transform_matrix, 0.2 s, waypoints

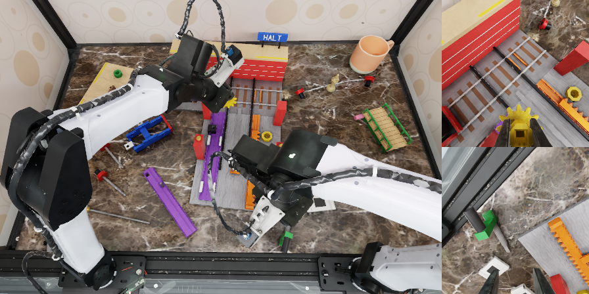R 126 -101 118, -7 -6 -100, 68 73 -9, 35. L 429 8 133, 43 -51 -74, -76 -65 1, 20. Camera -3 5 702, 43 3 -90, 1 -100 -3
right matrix: -0.733 0.677 -0.067 0.126 0.680 0.731 -0.064 -0.101 0.006 -0.093 -0.996 0.118; gripper: 0.035
left matrix: 0.483 -0.761 0.432 0.429 -0.561 -0.649 -0.514 0.008 0.672 0.006 -0.741 0.133; gripper: 0.020

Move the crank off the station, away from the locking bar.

right matrix: -0.832 0.552 -0.054 0.110 0.553 0.833 -0.012 -0.113 0.038 -0.040 -0.998 0.116; gripper: 0.036
left matrix: 0.413 -0.821 0.395 0.416 -0.594 -0.571 -0.566 -0.026 0.690 -0.001 -0.723 0.127; gripper: 0.000
